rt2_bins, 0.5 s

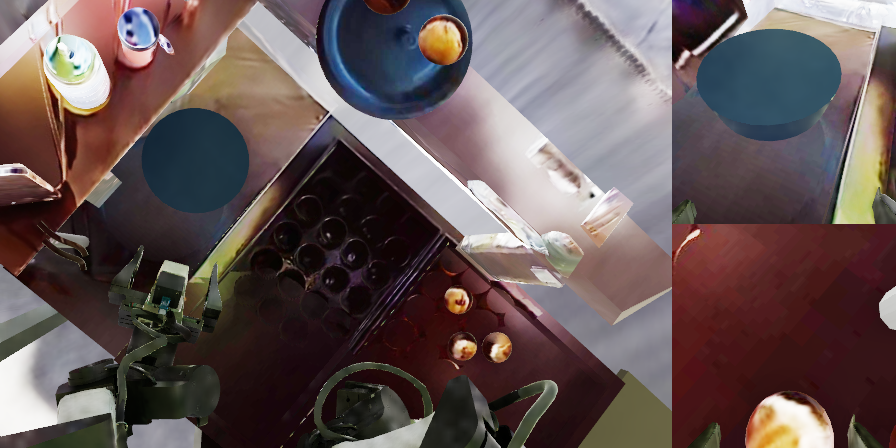R 190 -419 10, 17 -54 -83, -96 -29 -1, 65. L 311 -77 60, 89 5 -45, 5 -100 -1, 92. Camera 362 -105 962, 7 -17 -98, 31 -93 19

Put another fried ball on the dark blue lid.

0 128 127 128 128 127 128 183 128 128 128 128 128 128 0
